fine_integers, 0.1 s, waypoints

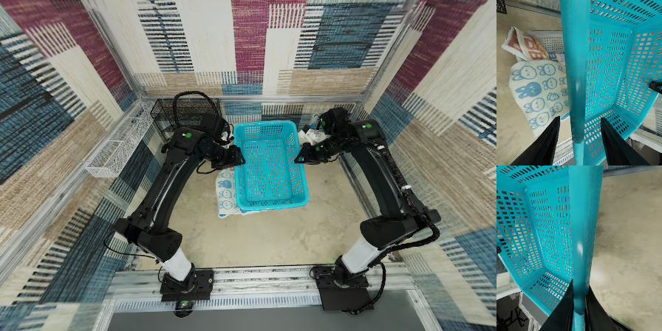R 356 -144 323, 30 48 -82, 21 -88 -43, 12. L 348 96 329, 34 -48 -81, -15 -88 46, 54. Camera -42 58 793, 63 -1 -78, -3 -100 -1
35620,-14447,32258,-26075,-1854,-4724,1208,34768,9622,32865,25952,-822,5097,5439

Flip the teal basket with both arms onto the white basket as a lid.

35734,-14418,32224,-26128,-1659,-4740,0,34755,9502,32496,26038,-673,5114,5402
